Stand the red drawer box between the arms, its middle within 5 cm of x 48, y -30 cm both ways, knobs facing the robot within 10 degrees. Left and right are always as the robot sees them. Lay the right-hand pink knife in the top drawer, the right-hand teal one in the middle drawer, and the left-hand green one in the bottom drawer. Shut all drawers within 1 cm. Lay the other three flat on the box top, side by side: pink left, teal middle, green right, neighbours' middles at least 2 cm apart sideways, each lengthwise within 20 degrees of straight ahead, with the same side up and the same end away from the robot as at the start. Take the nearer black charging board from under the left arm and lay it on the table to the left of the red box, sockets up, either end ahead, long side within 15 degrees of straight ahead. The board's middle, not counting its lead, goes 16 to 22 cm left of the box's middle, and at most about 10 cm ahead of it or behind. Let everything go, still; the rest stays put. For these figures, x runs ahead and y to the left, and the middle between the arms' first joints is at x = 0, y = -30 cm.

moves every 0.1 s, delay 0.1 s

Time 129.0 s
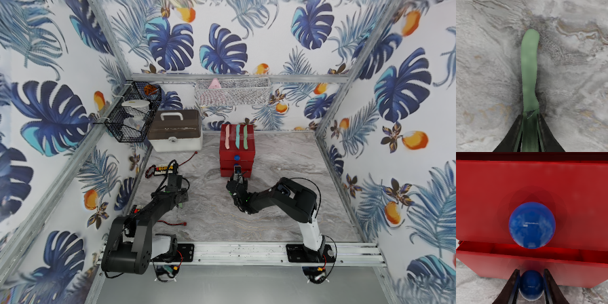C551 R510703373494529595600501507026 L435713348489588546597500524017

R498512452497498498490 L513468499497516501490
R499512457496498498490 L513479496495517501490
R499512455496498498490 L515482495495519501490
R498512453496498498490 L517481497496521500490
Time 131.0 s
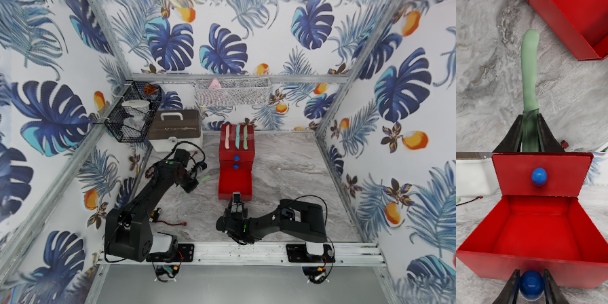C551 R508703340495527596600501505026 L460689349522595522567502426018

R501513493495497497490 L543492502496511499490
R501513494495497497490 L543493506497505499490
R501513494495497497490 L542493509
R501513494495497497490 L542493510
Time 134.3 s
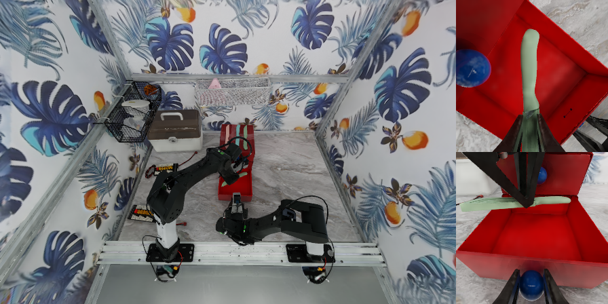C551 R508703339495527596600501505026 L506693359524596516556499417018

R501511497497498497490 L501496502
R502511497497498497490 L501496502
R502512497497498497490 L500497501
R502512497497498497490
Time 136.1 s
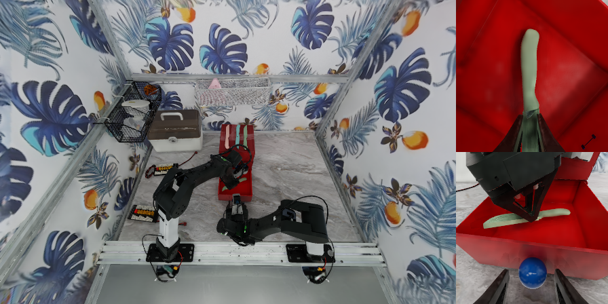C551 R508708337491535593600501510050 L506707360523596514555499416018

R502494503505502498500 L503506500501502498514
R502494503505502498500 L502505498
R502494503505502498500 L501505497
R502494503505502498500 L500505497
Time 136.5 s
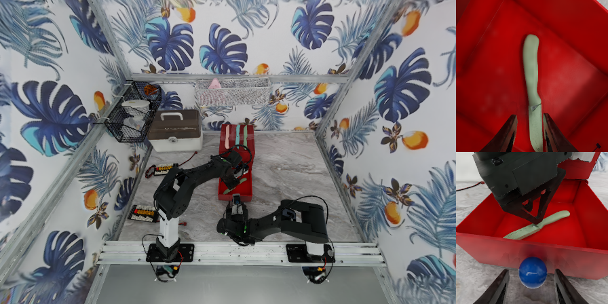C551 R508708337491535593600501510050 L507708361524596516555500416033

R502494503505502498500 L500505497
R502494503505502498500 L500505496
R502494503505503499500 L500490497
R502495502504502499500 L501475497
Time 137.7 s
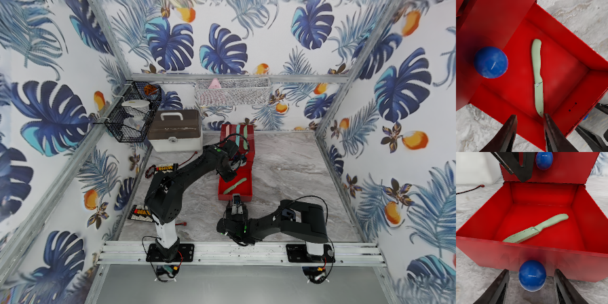C551 R508707338491533594600500509050 L501689360524596517555501417033

R502498508 L466495483499502499500
R503498515 L466496483500500499500
R503498521 L459497481500498499500
R502499519 L469494486
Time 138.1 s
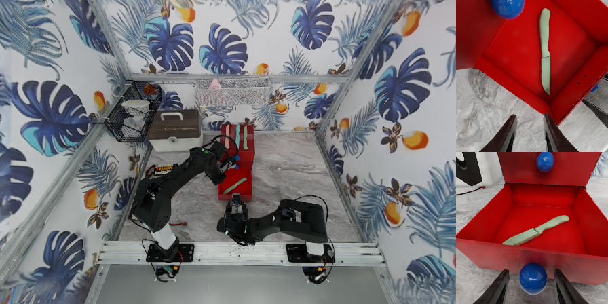C551 R508706339491532594600500509050 L488689356522596516557500418033

R500499528 L470496485501495499507
R500499536 L467500483501491500507
R499498541 L464503481501488501500
R498497544 L464502485503484501505
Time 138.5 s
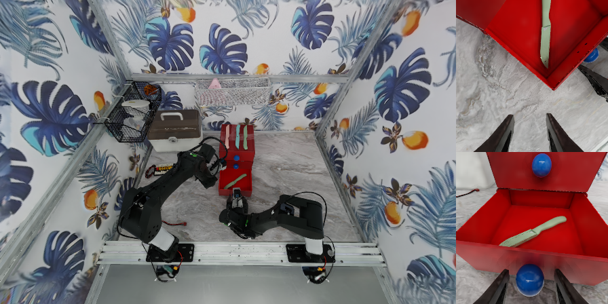C551 R509707347493532595600499508050 L478688352520596518563501422039

R494495545 L467502488504482502505
R491493543 L471503490503483502500
R490492545501498502500 L471504491503482502506
R489491546501497502500 L470504492504481502506
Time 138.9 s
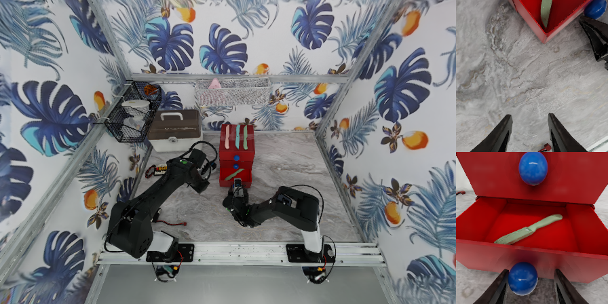C551 R511707360495533594600497506050 L468689348515596522575504433045

R489491544502497503500 L471505491504481502500
R489491540502497503500 L467505490504479503505
R489491535502497503500 L463505489504476503505
R490491532502496504500 L458507487504474504508
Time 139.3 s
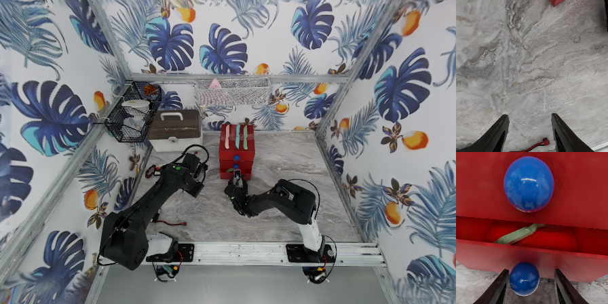C551 R511708372496534594600496505050 L459691344508596526586507449052

R491491531502497504500 L456507485504473504505
R492492523502497504500 L456508485503472505507
R492492516503498504500 L456508485503472505505
R493487497503498503500 L456509484502472506508
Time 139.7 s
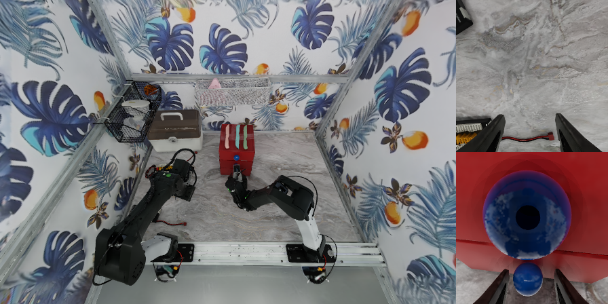C551 R511708378495534594600496507050 L446693340497596529596511474061

R495482483503498504500 L455509482501473506506
R497476470503498504500 L455509481501473506508
R501468462503500504500 L455509480500473506505
R500467475504501506500 L469507484500481505500
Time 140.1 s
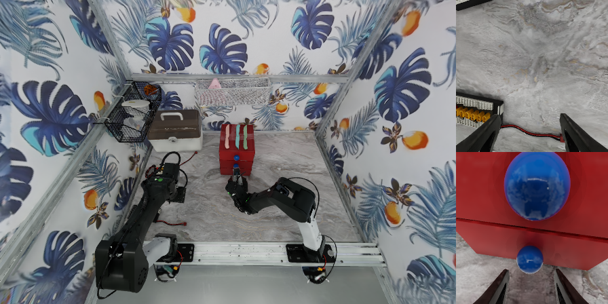C551 R511708374494535593599494509050 L435694337485595528599516498070

R506464481504503505500 L472507485499482505505
R513465481502504504500 L471507484499482505505
R515469482501504502500 L472507484499483504500
R509474488502503503500 L468508482499481505506
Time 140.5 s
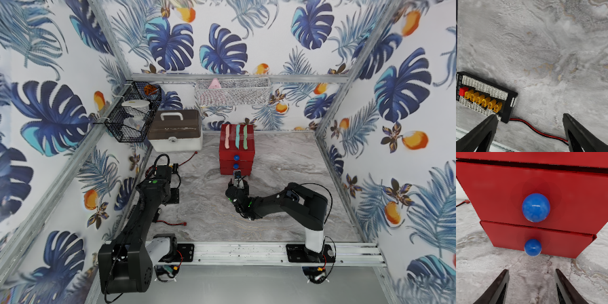C551 R511699364491533594599497510050 L424696333476594523596520521077

R505485496502503502500 L465509482499479505506
R506496500 L472507485499483505500
R505496500 L473507487500484505505
R504495500 L475507489499485505505
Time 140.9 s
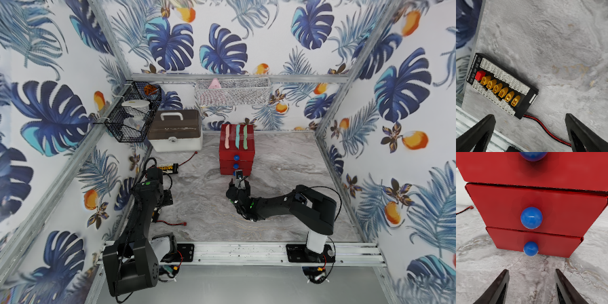C551 R512695362492532594600498510050 L415697329469594516589523539083

R504495500 L473508487499484505500
R503495500 L480507490499488504500
R503495501 L483506491499490504505
R502494501 L485506492499491504505
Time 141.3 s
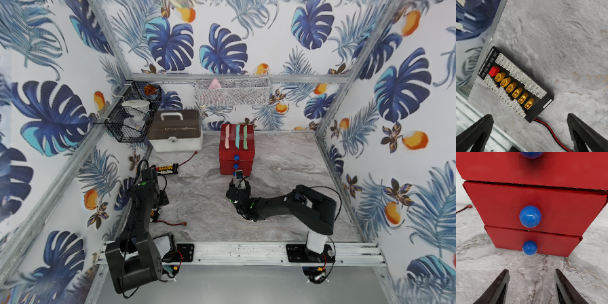C551 R512695362492532594600497509050 L409699327465593511583525550088

R502494501 L485506491499491504500
R502494501 L486506491499492503500
R502494501 L487506491499493503500
R502494501 L488506491499493503500
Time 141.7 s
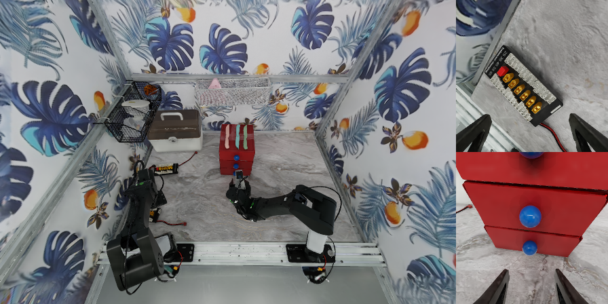C551 R512695362492532594600497509050 L405699325462592508578527557091

R502494501 L488506491499493503500
R502495500 L489505492499494503500
R501495500 L492505493507475501500
R501495500 L495504494517457499500
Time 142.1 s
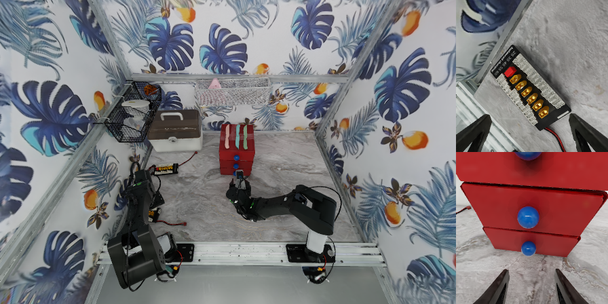C551 R513695362493532595600497508050 L403700324461592506575527561091

R500495500 L496504494524441498500
R500496500 L497503495528433498500
R500496500 L497503495521449499500
R500496500 L497503495513467500500
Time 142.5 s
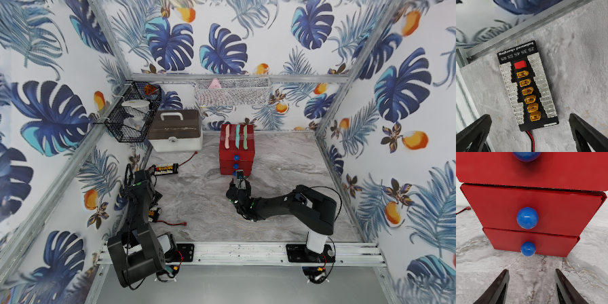C551 R513695362493532595600498508050 L402700324461592505534509593091

R500496500 L497503495506483501500
R500496500 L497503494502491502500
R500496500 L497503494500495502500
R500496500 L498503494499497502500
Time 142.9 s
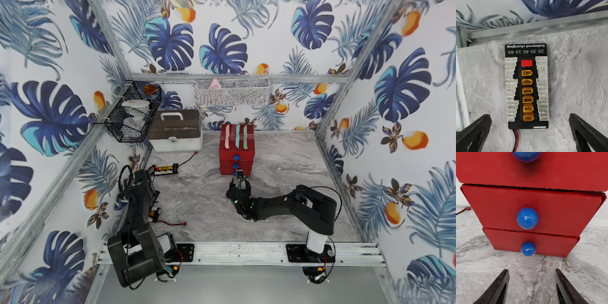C551 R513694362493532595600498508050 L402700324461592506516501599091

R500498500 L498503493499498502500
L498503493
L498503493
L498503493
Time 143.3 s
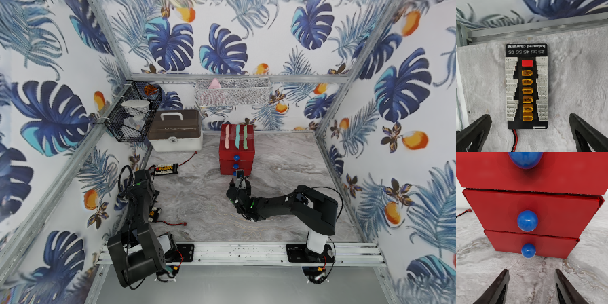C551 R513693362493531595600499508050 L402700325461592506514500599091

L498503493
L498502494
L497500497
L498499499
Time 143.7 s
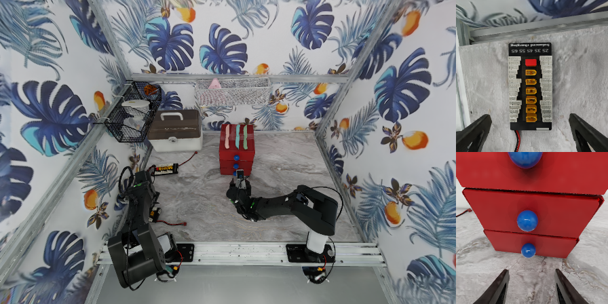C551 R513693362493531595600499508050 L402701323460592504514501599091

hold
hold
hold
L496510501
L492521502500499500500
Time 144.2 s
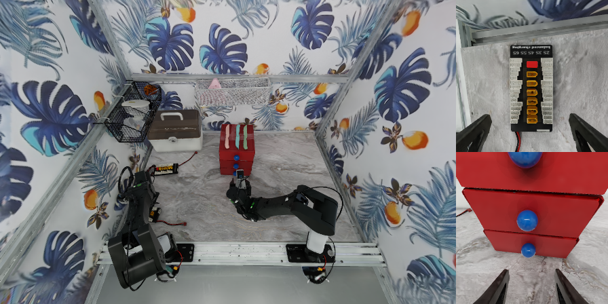C551 R513693362493531595600498508050 L401701323459591504513501599091

L490529502
L491532504
L493526507
L495521508502502501500
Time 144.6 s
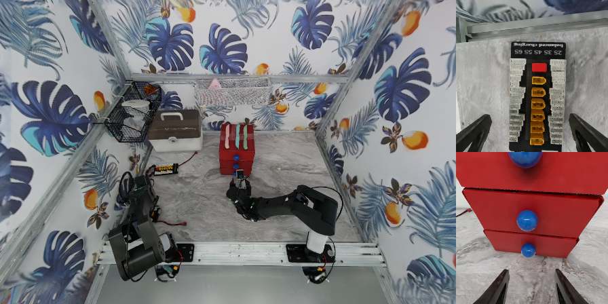C551 R513693362493531595600498508050 L399710321459591501510503599091

L496517508502502500500
L497516507
L498511505
L500507504
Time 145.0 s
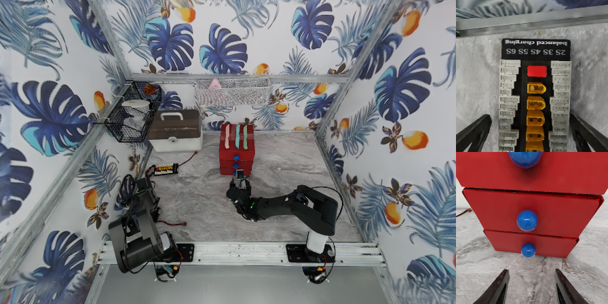C551 R513693362493531595600498508050 L398715322459591502510502599091

L500503503500502499460
L501503502500502499460
L502504501499502499460
L502503501499502499460
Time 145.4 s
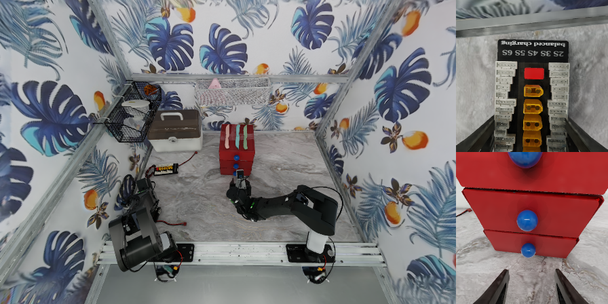C551 R513693362493531595600498508050 L398715323458591503510501599070

L502503501499502499460
L502504501499502499460
L502504501
L502503501
L502484501499503499490
L503464502499503499490
